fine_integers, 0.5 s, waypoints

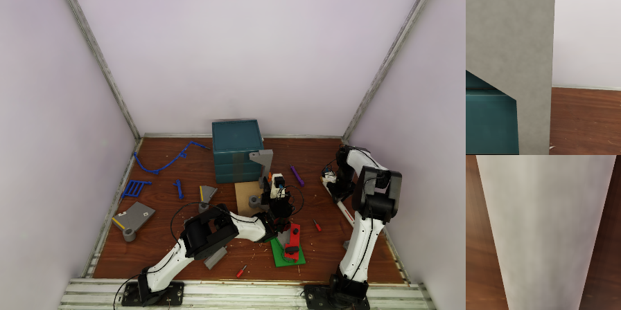R 361 -416 19, -24 -10 -97, 32 -95 2, 22. L 371 -106 153, 99 10 1, 10 -99 1, 35. Camera -110 35 874, 64 1 -77, 2 -100 0
36051,-41612,1886,30178,4989,-3898,2175,37100,-10586,15278,-21657,-1262,-21845,3532

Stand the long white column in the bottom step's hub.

36020,-41602,2057,30197,4987,-3926,0,36926,-10473,13691,-21733,-578,-21639,3570
